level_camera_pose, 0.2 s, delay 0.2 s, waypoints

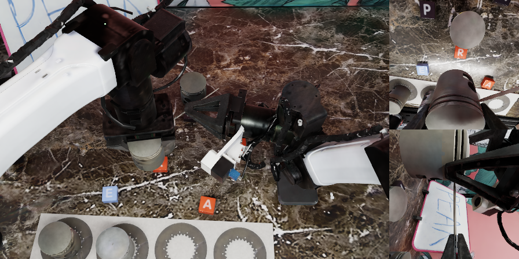R -15 557 340, -97 0 24, -2 -100 -5, 2. L -94 555 276, -1 100 -3, 99 1 13, 57. Camera 713, -2 88 48, 100 2 0
R496639335403500524498400495002 L476639319499600497599501513057

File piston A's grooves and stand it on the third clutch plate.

R496640334403501523497401490000 L477639319499600498599501513017
